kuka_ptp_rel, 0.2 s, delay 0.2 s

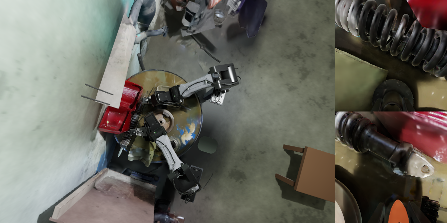R joints 32 101 58 -12 5 6, 370 -94 52, 52 22 -82, 40 -92 1, 29. L joints -41 116 79 -39 -30 -58, 375 96 40, 50 25 -83, 35 -93 -6, 24. Camera 253 -5 1177, 2 -5 -100, -96 -30 0

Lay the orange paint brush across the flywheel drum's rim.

R: PTP_REL {A1 -0.09, A2 -0.05, A3 -0.11, A4 0.03, A5 -0.05, A6 -0.08}
R: GRIP(28.5)
L: PTP_REL {A1 -0.09, A2 0.13, A3 -0.09, A4 0.22, A5 -0.11, A6 0.07}
L: GRIP(0.0)
